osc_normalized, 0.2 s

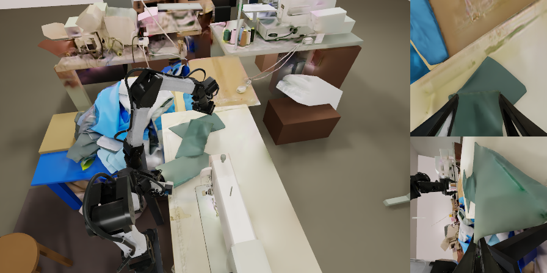R 109 106 64, 65 65 -39, -20 -36 -91, 4. L 411 416 68, 26 31 -91, 77 -64 0, 65. Camera 146 -442 875, 20 64 -75, 96 -29 0

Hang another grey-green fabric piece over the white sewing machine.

[0.067, -0.040, 0.236, 0.074, -0.018, 0.006, 1.00, 0.001, 0.009, -0.087, 0.006, 0.004, 0.060, 0.00]
